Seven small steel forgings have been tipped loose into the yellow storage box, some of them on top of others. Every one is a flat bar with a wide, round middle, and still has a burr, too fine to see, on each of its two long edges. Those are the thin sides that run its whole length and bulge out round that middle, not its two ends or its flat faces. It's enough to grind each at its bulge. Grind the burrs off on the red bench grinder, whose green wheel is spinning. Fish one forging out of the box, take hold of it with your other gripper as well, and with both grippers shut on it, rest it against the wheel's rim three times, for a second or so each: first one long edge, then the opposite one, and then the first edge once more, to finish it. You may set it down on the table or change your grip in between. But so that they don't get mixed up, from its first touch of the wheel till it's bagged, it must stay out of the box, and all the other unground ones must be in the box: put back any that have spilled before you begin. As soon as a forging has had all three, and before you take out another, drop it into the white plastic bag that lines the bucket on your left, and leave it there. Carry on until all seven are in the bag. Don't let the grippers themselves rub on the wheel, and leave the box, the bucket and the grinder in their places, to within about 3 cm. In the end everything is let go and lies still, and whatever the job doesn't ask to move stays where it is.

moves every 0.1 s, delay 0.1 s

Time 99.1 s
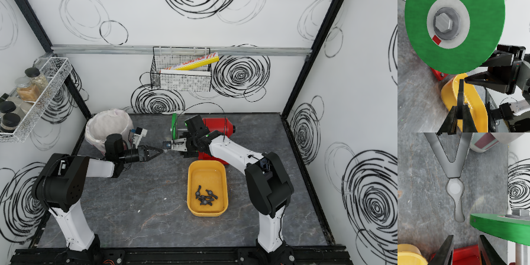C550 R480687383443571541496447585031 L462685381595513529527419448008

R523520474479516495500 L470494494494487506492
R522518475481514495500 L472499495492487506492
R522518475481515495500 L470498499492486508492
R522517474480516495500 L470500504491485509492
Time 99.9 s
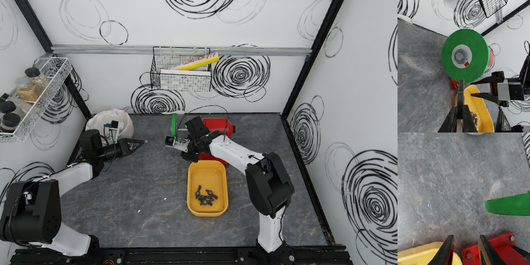C550 R483690379448577537522471593031 L443672384580523556551425459008

R524520471481516494500 L467493517492486510492
R524521471480517493500 L467494518491486511492
R524521471481516493500 L468496517491486510492
R525522469480517493500 L467498519490486511492
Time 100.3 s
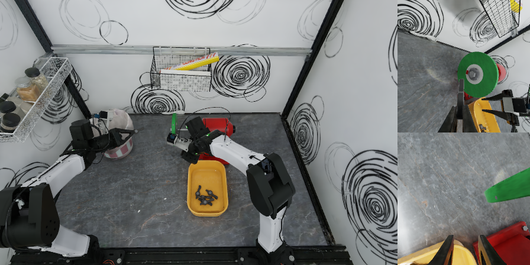C550 R484690377450580535537483591031 L433665392567531568564431468008

R525521469480517493500 L466502520490486512492
R525521468480517493500 L467506521489486511492
R526522467480517492500 L465515522487486512492
R526524466480518492500 L463521523486486512492
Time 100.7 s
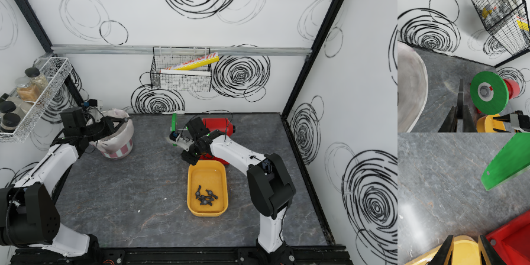C550 R485691376453582533549493587031 L424657399554536576575438477008

R526524467480516491500 L466523521486487511492
R527524466480517491500 L464527520487487512492
R527523467480518491500 L464530519487486513492
R527522467481517491500 L466530517487487512492
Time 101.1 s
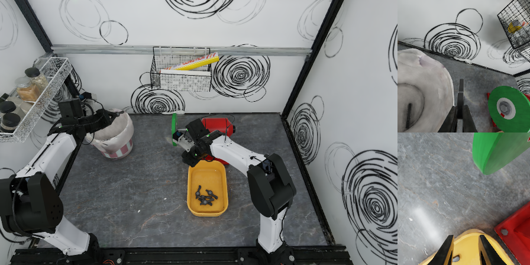C550 R487693373456585530563506577031 L412658408535546581585448493008

R528523466480519491500 L468532515487488511492
R529523464479521491500 L469533513488489511492
R530523463477523490500 L477530508489492508519
R530523462477524490500 L484526503490496505519
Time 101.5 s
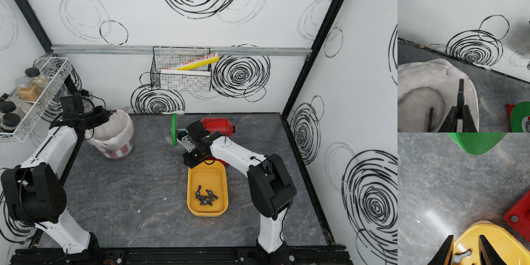C550 R489694371460588526576516563031 L403662414519554582590458507009

R530523462477525489500 L492520499492498502515
R531523461477526489500 L495518497493500501500
R532523460477526488500 L498520496492500500500
R533523460477526488500 L498520496492501500500
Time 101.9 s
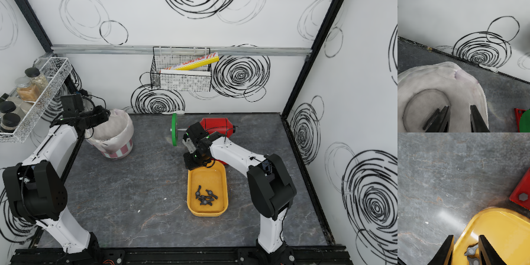C550 R490696368464590522587524544031 L401663415515555582591461510025

R533522461477527488500 L499520496492501499500
R533521461478527487500 L499518497493501499500
R533521460478527487500 L500513497495500499500
R534521460478526486500 L501506498
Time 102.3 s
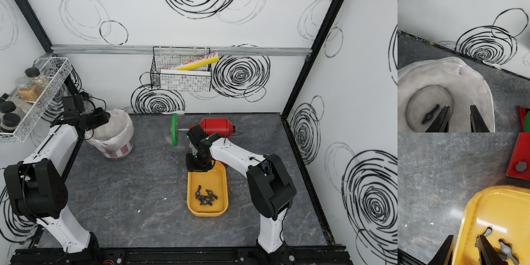C550 R493699365469594516595529513031 L400667415514560579591461512025

R534521460479525486500
R533520461481523486500
R531519464483518486500
R529519466486512486500 L501498501
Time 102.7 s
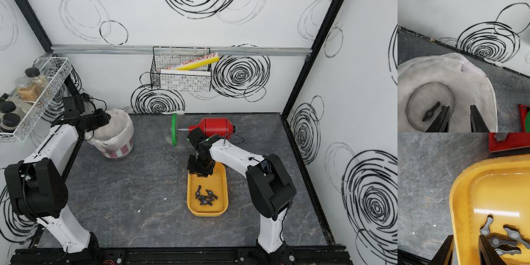C550 R496702362473596511595528489031 L400668414515561578591461513025

R527519469488508487500
R527521470488506487500
R526521471489505487500
R525520473491503488500
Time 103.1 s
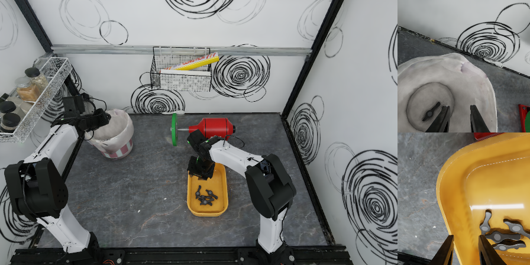C550 R497704360475597508594526476031 L400668414515561578591461513025

R525522474491501488500
R525520474492500488500
R524517476492499488500
R524517476492499488500
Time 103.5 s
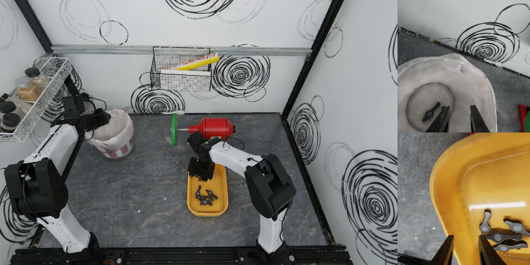C550 R497705359475597508593526474031 L400668414515561578591461513025

R524516475492499488500
R524516475492499488500
R524516475492499488500
R522513478492499489500
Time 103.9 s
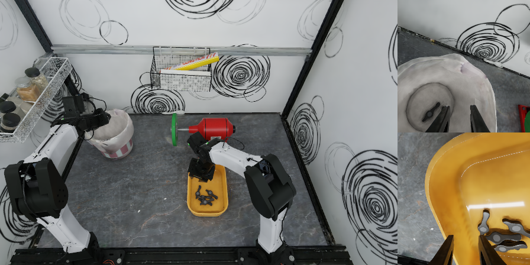C550 R498706358477597507594524474031 L400668414515561578591461513025

R517508483494499491500
R512504488495499494500
R508503491496499496500
R505501494498499498500
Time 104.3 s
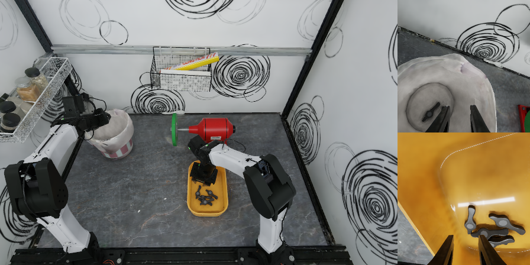C550 R502709354484599502595516473031 L400668414515561578591461513025

R502501497
hold
R498499501
R498498501
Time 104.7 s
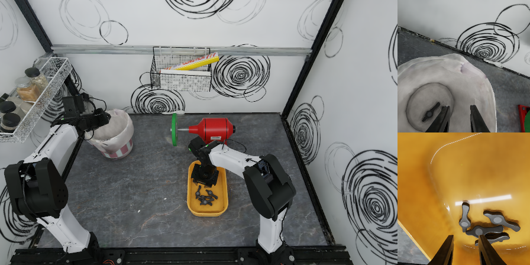C550 R503710353486599500595513473031 L400668414515561578591461513025

R498498501
R498498501
R499498502
R499498502
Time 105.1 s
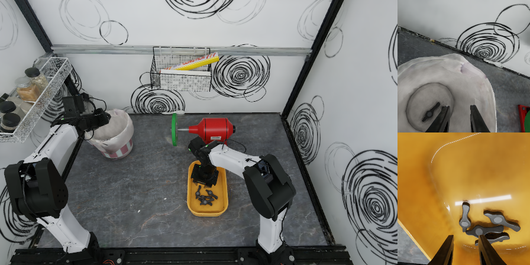C550 R503710353486599500595513473031 L400668414515561578591461513025

R499498502
R499498502
R499498502
R499499502
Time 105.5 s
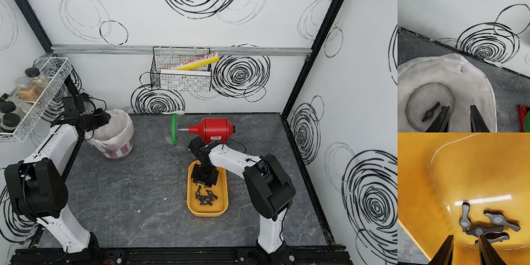C550 R503710353486599500596513474031 L400668414515561578591461513025

R499499502
R499499501
R499498501
R499499501
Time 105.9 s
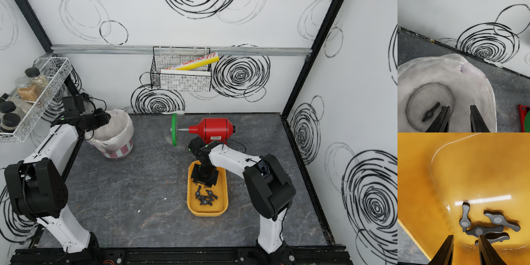C550 R503710353486599500595514474031 L400668414515561578591461513025

hold
hold
hold
hold
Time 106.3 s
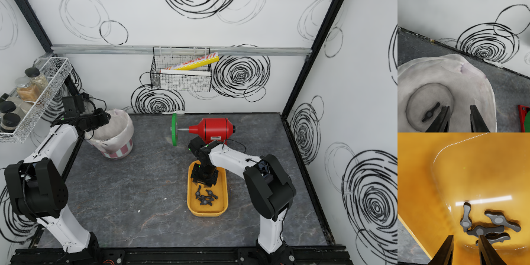C550 R503709353486599501595514474031 L400668414515561578591461513025

hold
hold
hold
hold
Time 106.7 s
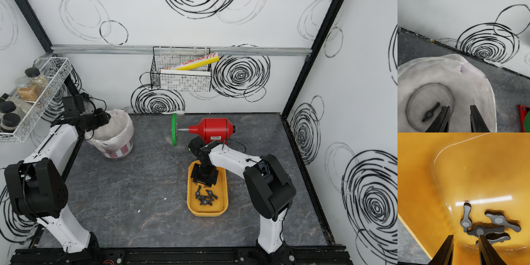C550 R503709353486599501595514474031 L400668414515561578591461513025

hold
hold
hold
hold
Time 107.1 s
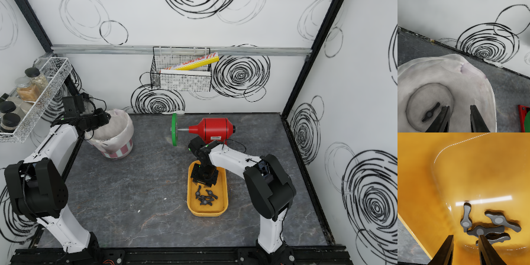C550 R503709353486599501595514474031 L400668414515561578591461513025

hold
hold
hold
hold
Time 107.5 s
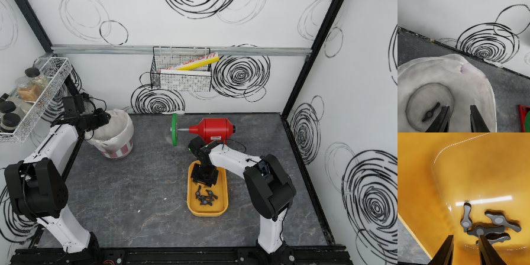C550 R503709353486599501595514474031 L400668414515561578591461513025

hold
hold
hold
hold
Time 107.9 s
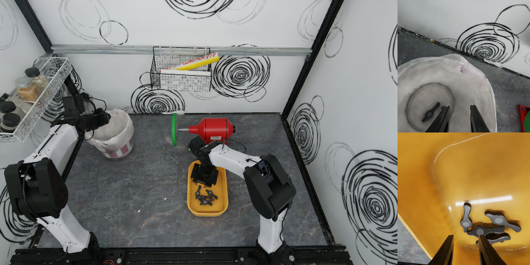C550 R503709353486599501595514474031 L400668414515561578591461513025

hold
hold
hold
hold
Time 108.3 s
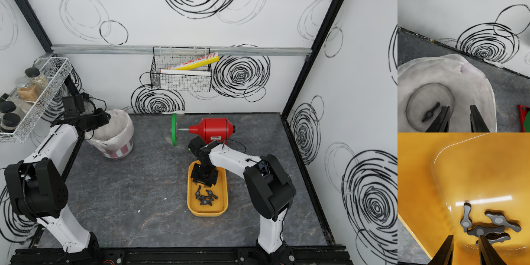C550 R503709353486599501595514474031 L400668414515561578591461513025

hold
hold
hold
R500503501502501499500
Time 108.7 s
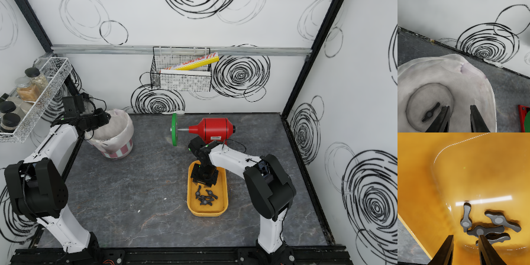C550 R503709353486599501595514474031 L400668414515561578591461513025

R500507501505502499500
R499515502510502498500
R498518504513503497500
R496514508512502497500
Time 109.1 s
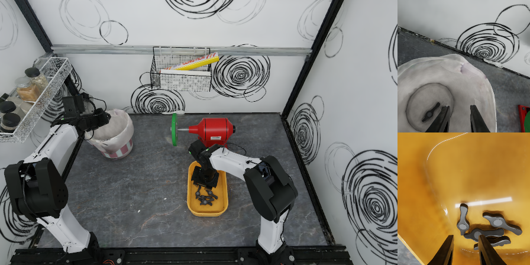C550 R503712351487599504595514474031 L400668414515561578591461513025

R495511512510503498500
R495510515508502499500
R497512511506502499500
R498514507503501498500
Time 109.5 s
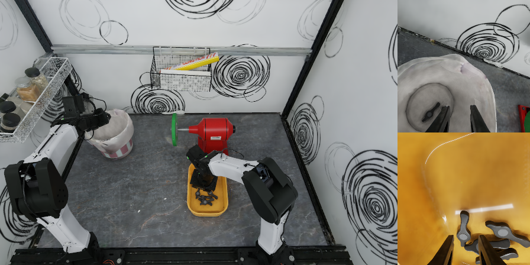C550 R502715353488599512595515473031 L400668414515561578591461513025

R499516504502501498500
R499516504
R500517502
R499517503
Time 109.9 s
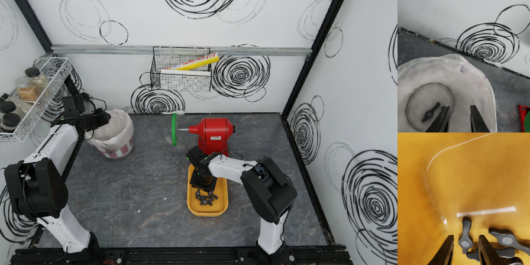C550 R502717354487598514595517473031 L400668414515561578591461513025

R500515502500501497500
R500514501500500497500
R501512501500500497500
R501511501500500497500
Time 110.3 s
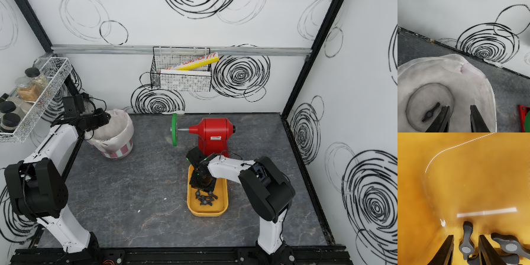C550 R501718354486598515595517473031 L400668414515561578591461513025

R502511500500500497500
R502511500499500496500
R502509499499500497500
R501505500
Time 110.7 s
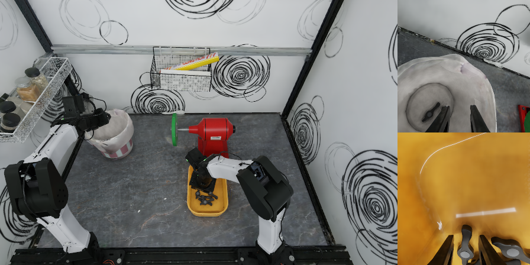C550 R502720354488598514595516473031 L400668414515561578591461513025

R501503501
R501503501
R501503501
R500503501
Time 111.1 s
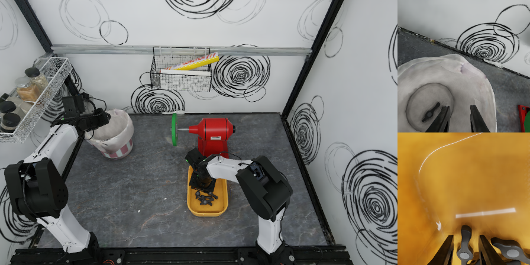C550 R502720354488598514595515473031 L400668414515561578591461513025

R501503501
R501503501
R501503501
R501503501
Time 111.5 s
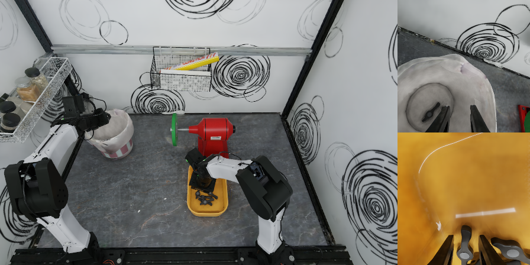C550 R502720354488598514595515473031 L400668414515561578591461513025

R500503501
R501503501
R501503501
R501503501
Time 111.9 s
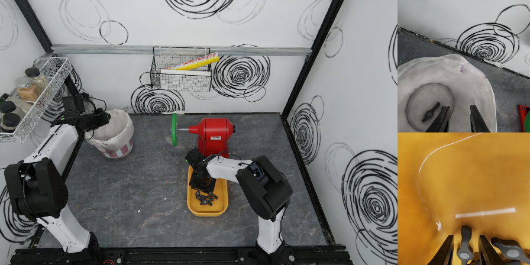C550 R502720354488598514595515473031 L400668414515561578591461513025

R501503501
R501503501
R501503501
R501503501
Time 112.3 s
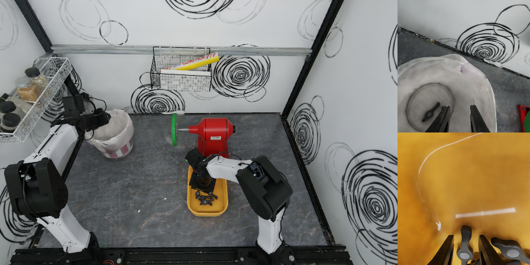C550 R502720354488598514595515473031 L400668414515561578591461513025

R501503501
R501503501
R500503501
R501503501
